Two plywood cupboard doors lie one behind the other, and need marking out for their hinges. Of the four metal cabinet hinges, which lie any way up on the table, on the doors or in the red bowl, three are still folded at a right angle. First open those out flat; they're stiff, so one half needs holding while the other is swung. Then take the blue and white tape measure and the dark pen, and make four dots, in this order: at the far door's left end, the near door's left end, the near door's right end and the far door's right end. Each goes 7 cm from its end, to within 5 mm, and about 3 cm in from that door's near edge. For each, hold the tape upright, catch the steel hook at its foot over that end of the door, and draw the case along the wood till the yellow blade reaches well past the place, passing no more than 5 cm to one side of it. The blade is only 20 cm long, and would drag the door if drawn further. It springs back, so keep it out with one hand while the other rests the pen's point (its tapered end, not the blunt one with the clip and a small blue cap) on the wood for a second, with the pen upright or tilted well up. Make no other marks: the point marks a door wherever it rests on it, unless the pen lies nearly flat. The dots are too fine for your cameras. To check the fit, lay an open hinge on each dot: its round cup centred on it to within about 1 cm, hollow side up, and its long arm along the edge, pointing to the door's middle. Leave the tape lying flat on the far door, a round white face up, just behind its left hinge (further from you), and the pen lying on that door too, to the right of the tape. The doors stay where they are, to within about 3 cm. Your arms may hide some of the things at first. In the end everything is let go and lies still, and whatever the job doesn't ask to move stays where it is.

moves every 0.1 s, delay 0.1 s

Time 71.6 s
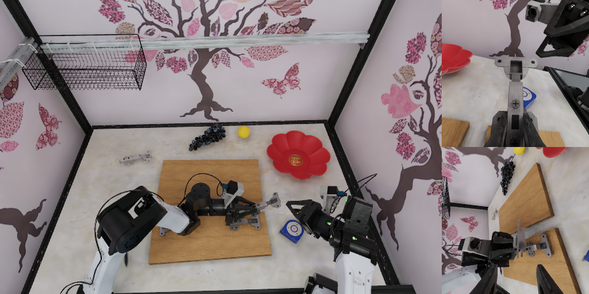C551 R549682340441546566550585486042 L525698346600506502503481402016

hold
hold
R501500500 L496500501500497500490
R501500499 L492501502499495500490
L483502504498489501490
L474502505497485502490
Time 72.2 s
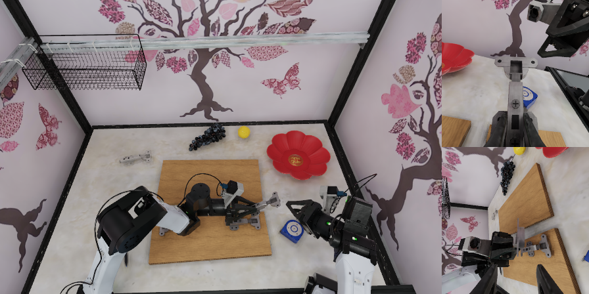C551 R549682340441546566550585486042 L524699347600507504506480402016

L465496508497480502490
L462484512499476500490
L459478516500473499490
L457480519500471499490
L455485520499470499490
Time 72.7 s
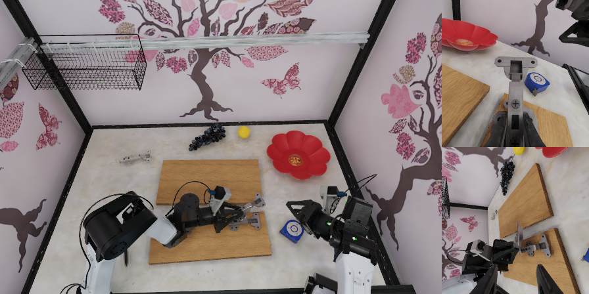C551 R549682340441546566550585486042 L512704347595517527530474408016

L453487521499470500490
L452488521499469500490
L452488520498469500490
L452491519497470501490
L452495517496471502490
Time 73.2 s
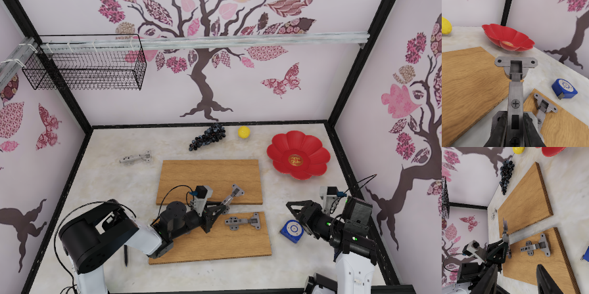C551 R549682340441546566550585486042 L497703352580522556560472425016

L451498515496471503490
L449501514495470503490
L447502514495470504490
L447503513494470504490
L446504512494469504490
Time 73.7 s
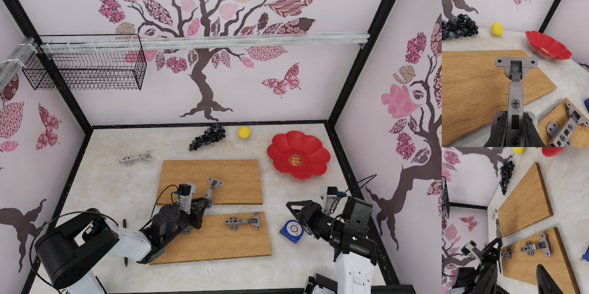C551 R549682340441546566550585486042 L482703357556528578582471451016

L444505511494469505490
L442508511493468505490
L440508510493468506490
L440508510493468506490
L442505510494468505490
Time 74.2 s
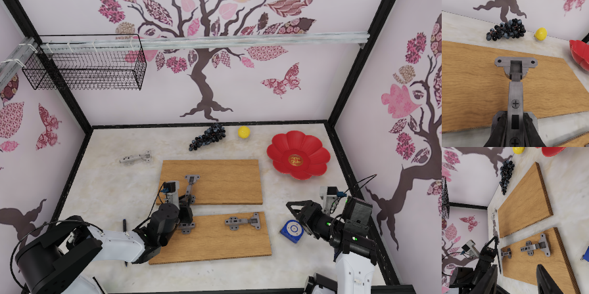C551 R549682340441546566550585486042 L466705360526538589595474484016

L444501510495469505490
L444499510496469505490
L443499508496468505490
L443500507495468505490
L443500505495468506490
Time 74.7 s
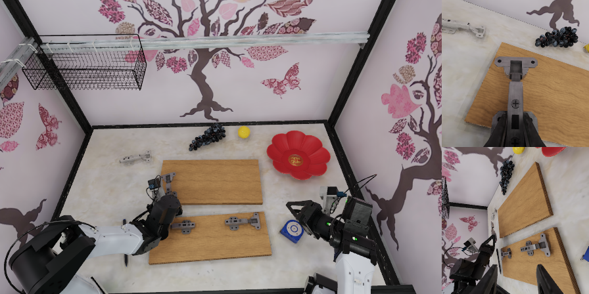C551 R549682340441546566550585486042 L449707365492546589596479519016

L442503504494469507490
L441507502493469508490
L441510500492469509490
L441508498492469510490
L442506497492469510490
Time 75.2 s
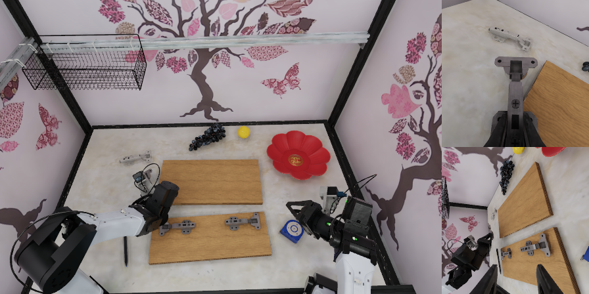C551 R549682340441546566550585486042 L432708370462551577584484552016

L442504495492469510490
L442504494492469510490
L446508491492472511490
L450512489492475511490
L463509486493483510490
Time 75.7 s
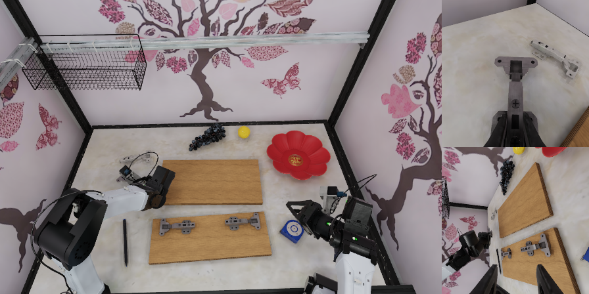C551 R549682340441546566550585486042 L416711374437554555561491579016

L472510486494488509490
L478509487496491508490
L481511490497492508490
L482507491497494508490
L484505491498495508490
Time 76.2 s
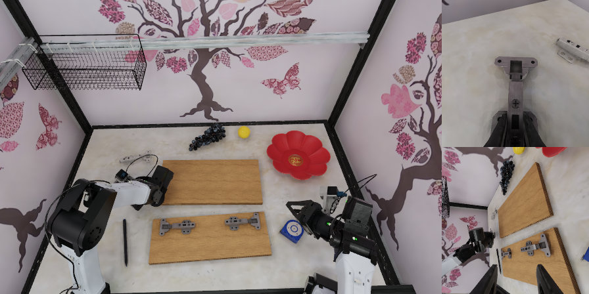C551 R549682340441546566550585486042 L410718373430556544552497586016

L486502493499496508490
L487503493499496508490
L487504492499497507490
L487503492499497507490
L487502492499497507490
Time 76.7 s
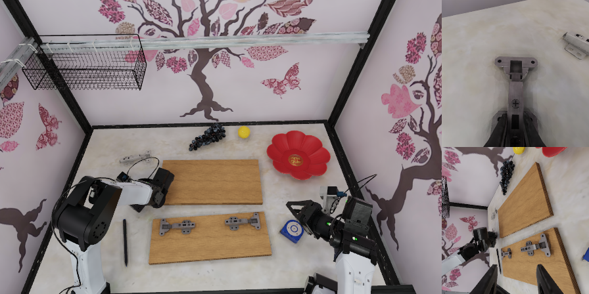C551 R549682340441546566550585486042 L410721373429555544550497586016

L486504490497497508490
L486503489497497508490
L486502488497497508490
L487502488496498507490
L487502487496498507490
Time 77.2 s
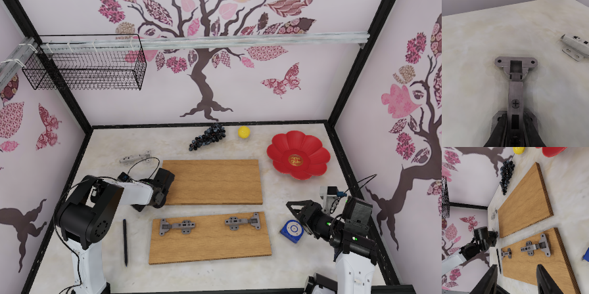C551 R549682340441546566550585486042 L410722374428554544550495586016

L487502487495498507490
L487502487495498507490
L487502487495498506490
L490502489496498505490
L493502492496499503490
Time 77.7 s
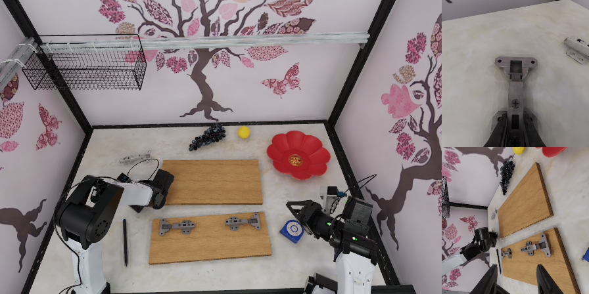C551 R549682340441546566550585486042 L408722373427552544549496587016

L497502495497500502490
L498502496
L498502496
L499502497
L500502498
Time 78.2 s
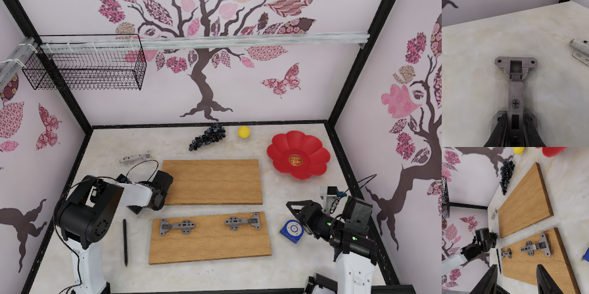C551 R549682340441546566550585486042 L407722372424550542548499588016

L500502498
L500502499
L500502499
L500502499
L500502499
L500502499
hold
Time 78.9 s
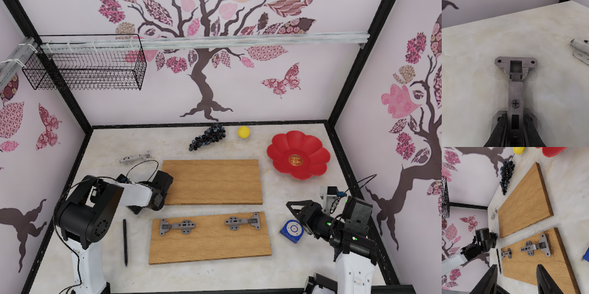C551 R549682340441546566550585486042 L406722371424550542549500587016

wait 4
R501501500499500499500 L500501499
hold
R501503500496500498540 L500500498
R502507499494500497540 L500500498499499499490
R503511499491500496534
R504514499489500494513 L500499498
R504516498487500493507 L500499498
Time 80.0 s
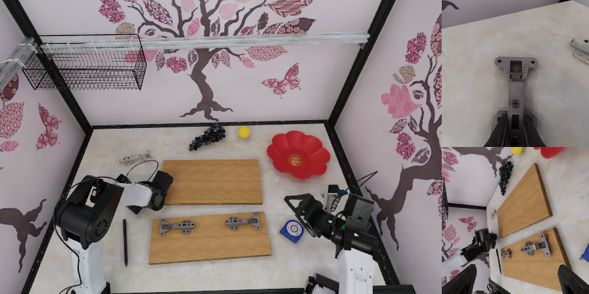C551 R550682341442549565551584483090 L406722371424550542549500587016

R504516497486499493500
R504517497486500492500 L500499499499499499529
R504517496487500492500 L500499499499499499529
R504518495487500492500 L501498500500499499523
R505518495486500492500 L504495505504500499500
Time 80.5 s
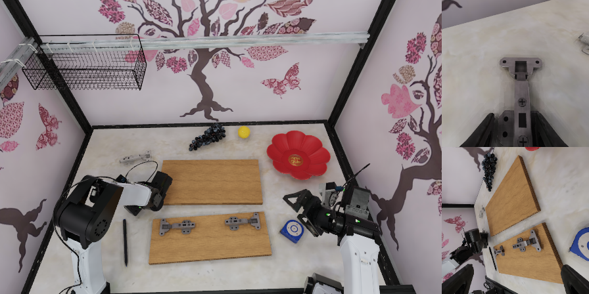C551 R551685342444560557556578472093 L405723369424552539548505588043

R505517495486500492500 L506493506505500499500
R505516495486499492500 L508492505504501499500
R505516494487499492500 L512486503504501499500
R505517494486499492500 L516479501504501499500
R504517493486499492500 L520468498504501499500
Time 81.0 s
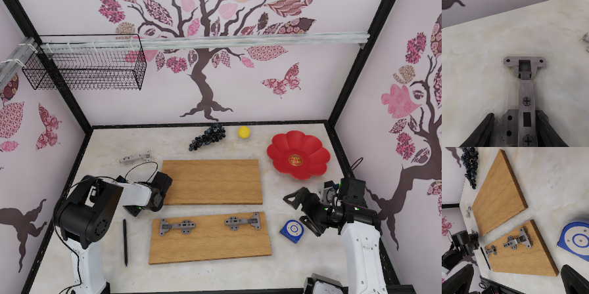C551 R552688342448571548561570462093 L405723368424553537547505588043

R504517493485499492500 L522457498505501498500
R505516493486500492500 L519454497503502496500
R505516492486500492500 L515458494500503495500
R506516492485500492500 L510470489494506492500
R506516492484500493500 L508480486489508489500
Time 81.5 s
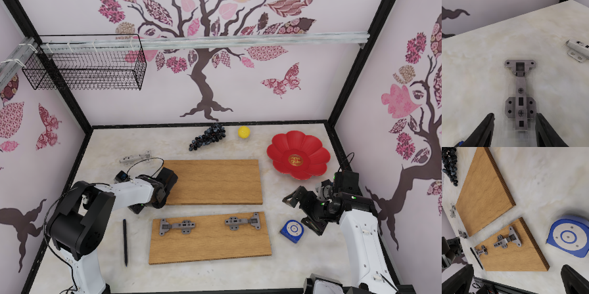C551 R553691342453579539566561456093 L411713366426554539549504587043

R506517492484500493500 L507487484486511486500
R505517490484501492500 L506494482483513485500
R504516489484500492500 L503499481481513485500
R505515490484500492500 L503500482481514485500
R506515491484501492500 L505500482482515485500
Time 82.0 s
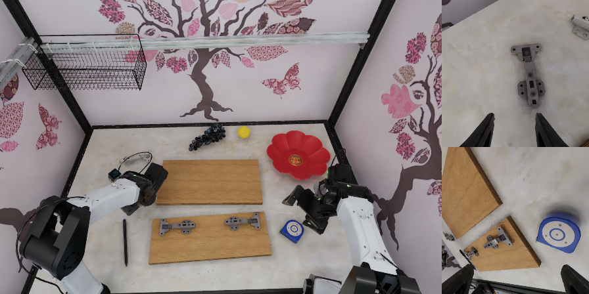C551 R554695343458587526570549448093 L413708359441574533559510580043

R506515490484501492500 L506500481482516484500
R506515489484500492500 L506499481482516483500
R506515488483500492500 L506499481482516483500
R506515488483500492500 L507498482482516483500
R506515487483500492500 L508496483483516483500
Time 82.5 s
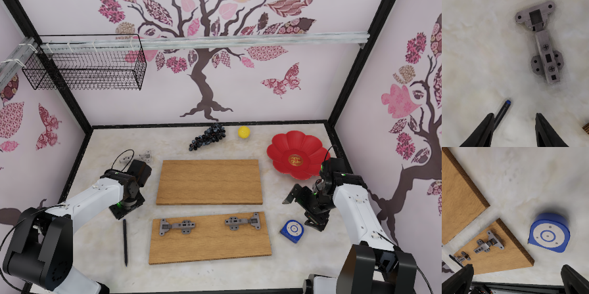C551 R556699344464592515573538443093 L412710351461590519571516568043

R506514487483500492500 L509494485485516482500
R506514486483500492500 L509491487486516482500
R506513486483500492500 L509490488487516482500
R506513485483500492500 L508490488487516482500
R506513485483500491500 L508492487486516482500
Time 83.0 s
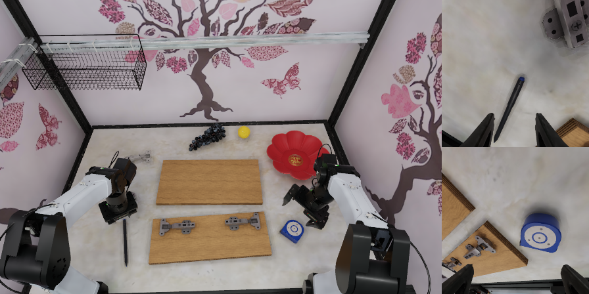C551 R557702344469595504575527439093 L412711343480598501582516555043

R506513485483499491500 L507494485485516482500
R505510485485499493500 L507496490489513487500
R506509485486500493500 L506496491490512487500
R506508484486500493500 L506495493492511488500
R505508484486499493500 L504495494492510489500
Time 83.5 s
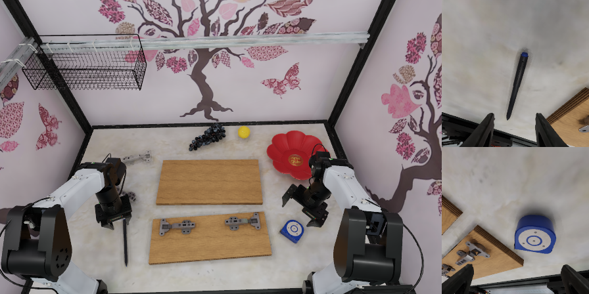C551 R558705344474596493576516437093 L413710336499598482591508540043

R504508484487499494500 L504495496494508491500
R504507483487499494500 L504495496495508491500
R504507483487499494500 L503495496495508491500
R504507484487499495500 L502495497495507492500
R504506484488499495500 L503496498496506493500
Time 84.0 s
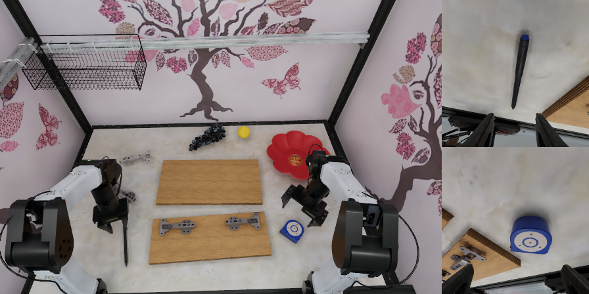C551 R559707344477597487576509436093 L413710333507596471595503532043

R504506484488499495500 L503496499497506494500
R503504484490499495500 L503496501499504495500
R503504484490499496500 L502495503500503496500
R503503484491499496500 L502496505502502497500
R503503483491499496500 L502496505502502498500
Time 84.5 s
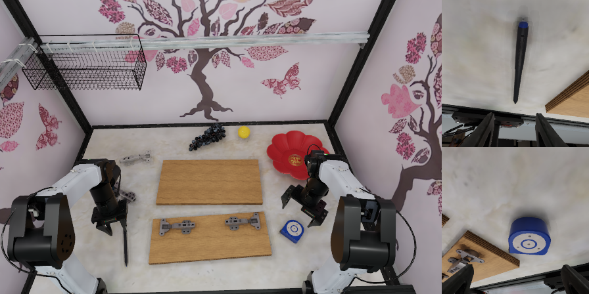C551 R559707344479596485576507435093 L413710331510593466596500528043

R502503486492499497500 L502496505502502498500
R501502490494499498500 L501497505
R501502493496499499500 L501498503
R501501496
hold
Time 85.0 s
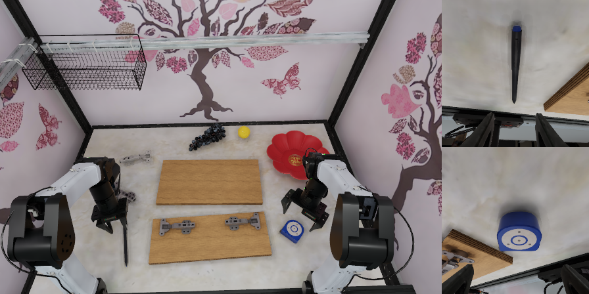C551 R560708340482596477577499436093 L414709332511594467596498526043

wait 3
R499504500 L500503500
R499508499 L500507499
R498517497499501502500 L500516498
R497526497498501503500 L501525497500499501500
R496533498499501503500 L502534495
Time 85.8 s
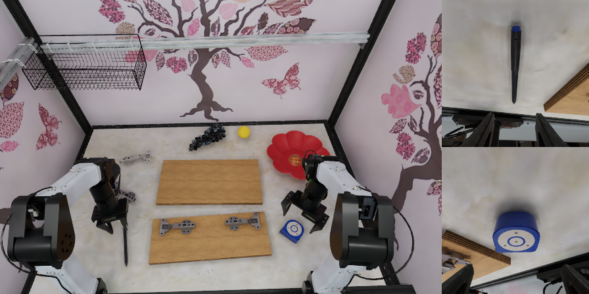C551 R560710339482595475577498436093 L414709332511594467596498526043

R495535499500501503500 L502537496
R495530501502501503500 L503534498503499501500
R494525504503501503500 L503529500504499501500
R495517506504501503500 L503521502504499501500
R495512506504501502500 L503516502503499501500
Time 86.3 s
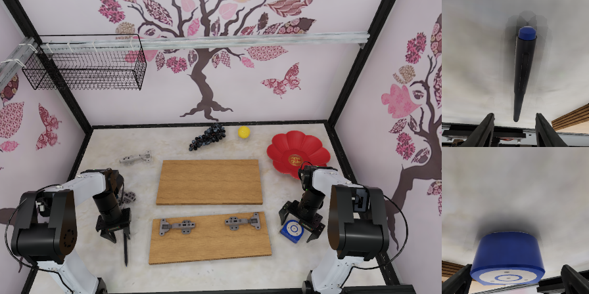C551 R559722336481594471577495436093 L414721328511593465596498527043

R495507505503500502500 L503512502
R495505503502500502500 L503509500
R496504502 L503507499
R496504501 L503506498
R496503501 L502506497
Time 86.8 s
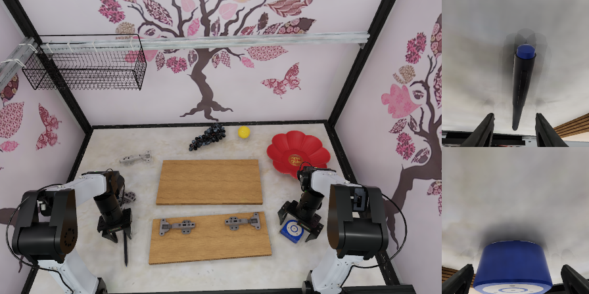C551 R559723337482594473577497437093 L414723329511594467596498527043

R496503500 L503506497
R497503500501501502460 L502505498500500501460
R498502501501501502460 L501503500501500501460
R499501501500501501460 L500502501501500500478
R500500501500500500460 L499501501501500500493
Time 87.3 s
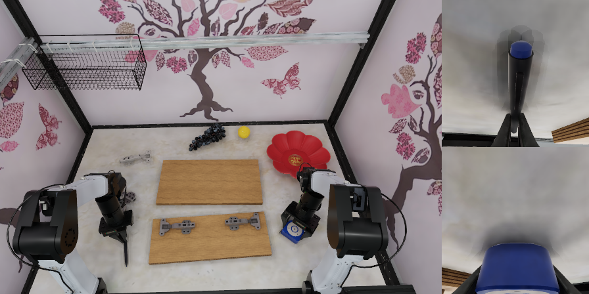C551 R558724337480594473577498436064 L415724329511594467596499527007

R500500501500501500460 L499501501501500500493
R500500501500501500460 L499501501501500500493
hold
hold
R500497501 L500499501
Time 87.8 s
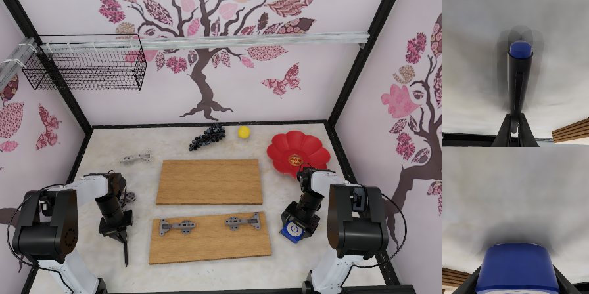C551 R558724337480594473577498436064 L415724329511594467596499527008

R500494501 L500497501
R500482501 L500487501
R499471501 L500477501
R500472501 L499478501
R500476500 L499479501
R500483497 L500484500
R500486497 L500487498
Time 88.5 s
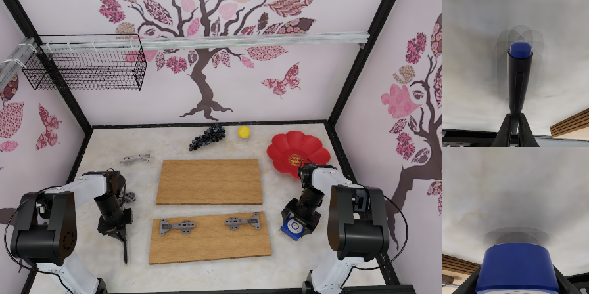C551 R558720338479594473576498436064 L415721329511594468596498527008

R500487499 L500487499
R500487500 L499488500
R500489500 L500489501
R500493500 L500493500
R500497499 L500497499
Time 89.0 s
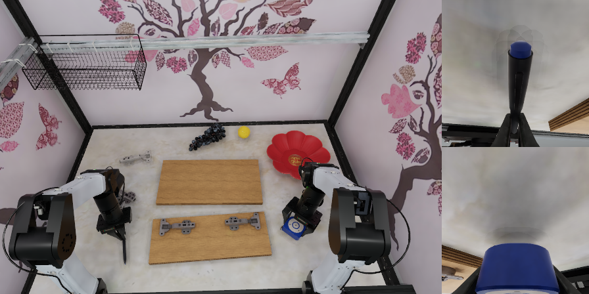C551 R558717337479594473576498435064 L415719329511594468596498527008

hold
hold
hold
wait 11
R495488504503499499490 L502487504500498500493
R488476506506498498490 L503474507500497500493
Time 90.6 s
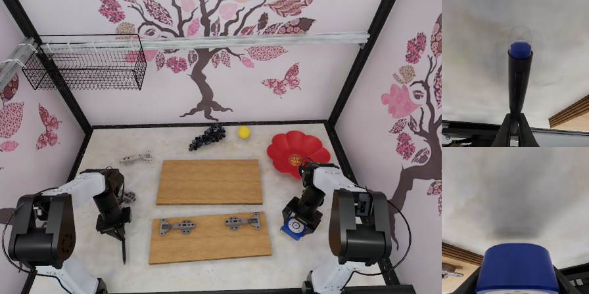C551 R558716337480594473577498436064 L415718329511594468596498527008

R476473510511498496490 L508470512500492500493
R468475511514498494490 L512472512498488500493
R476486506510500495490 L512482504496489500493
R476494510511502494490 L515491506494486499493
R474499517515502493490 L517498509493483499493
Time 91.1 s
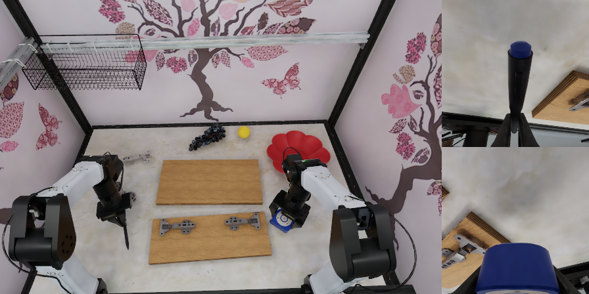C551 R546708340484598485581504441064 L417708337512596474594497535008

R472499519516501492490 L517501512493483499493
R467499521519501493490 L518502515495482499493
R469500523520503492490 L519501517495481499493
R472500523519503493490 L518501516495482499493
R470499524521503493490 L519502518495482499493
